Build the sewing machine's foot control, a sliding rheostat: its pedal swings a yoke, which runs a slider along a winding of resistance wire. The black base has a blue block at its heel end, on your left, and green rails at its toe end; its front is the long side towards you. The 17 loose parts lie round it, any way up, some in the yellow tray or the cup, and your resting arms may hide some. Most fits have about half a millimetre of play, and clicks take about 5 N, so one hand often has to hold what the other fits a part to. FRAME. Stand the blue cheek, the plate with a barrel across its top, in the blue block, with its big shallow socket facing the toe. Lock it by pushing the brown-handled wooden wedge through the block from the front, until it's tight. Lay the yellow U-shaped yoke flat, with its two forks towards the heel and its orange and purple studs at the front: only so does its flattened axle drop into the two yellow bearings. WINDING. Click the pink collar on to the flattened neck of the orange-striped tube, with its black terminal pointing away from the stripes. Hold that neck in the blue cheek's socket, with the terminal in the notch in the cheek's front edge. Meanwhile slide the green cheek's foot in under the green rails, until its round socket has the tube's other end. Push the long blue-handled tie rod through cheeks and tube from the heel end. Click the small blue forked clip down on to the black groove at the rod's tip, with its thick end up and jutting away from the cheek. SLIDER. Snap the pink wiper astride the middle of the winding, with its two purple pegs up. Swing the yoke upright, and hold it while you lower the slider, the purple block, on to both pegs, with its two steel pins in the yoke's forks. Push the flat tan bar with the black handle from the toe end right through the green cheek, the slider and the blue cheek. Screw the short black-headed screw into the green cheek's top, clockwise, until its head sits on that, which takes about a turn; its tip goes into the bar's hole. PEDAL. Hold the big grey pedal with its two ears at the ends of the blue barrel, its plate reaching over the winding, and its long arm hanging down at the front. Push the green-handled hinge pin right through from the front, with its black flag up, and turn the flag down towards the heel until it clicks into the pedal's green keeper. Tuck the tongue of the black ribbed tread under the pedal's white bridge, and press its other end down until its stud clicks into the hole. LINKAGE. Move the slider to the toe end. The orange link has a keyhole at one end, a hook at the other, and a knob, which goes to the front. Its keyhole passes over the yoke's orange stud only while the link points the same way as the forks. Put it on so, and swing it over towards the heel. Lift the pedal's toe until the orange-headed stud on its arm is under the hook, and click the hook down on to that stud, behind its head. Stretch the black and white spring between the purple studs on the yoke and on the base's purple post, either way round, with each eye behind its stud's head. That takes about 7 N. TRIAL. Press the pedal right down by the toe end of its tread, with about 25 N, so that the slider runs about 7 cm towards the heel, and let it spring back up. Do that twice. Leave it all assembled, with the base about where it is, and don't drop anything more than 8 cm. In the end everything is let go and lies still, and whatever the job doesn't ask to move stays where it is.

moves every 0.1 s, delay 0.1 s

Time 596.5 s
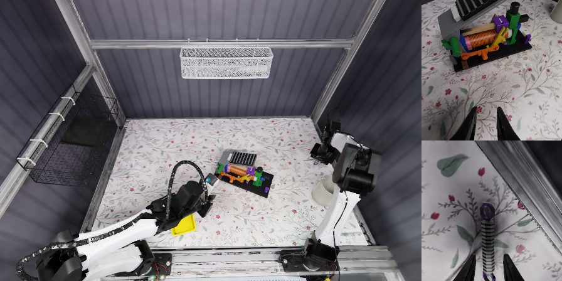C551 R637716387518596520578499437035 L502686329555562556571500429024

R496501500
R496501500
R496501500
R496501499
R497501499
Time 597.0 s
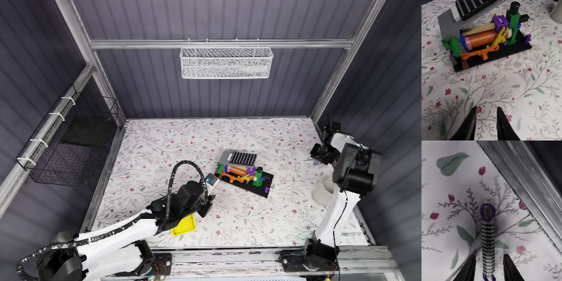C551 R637716387517596521579500438035 L502686329555562556571500429024

R498501499
R499501498
R499501498
hold
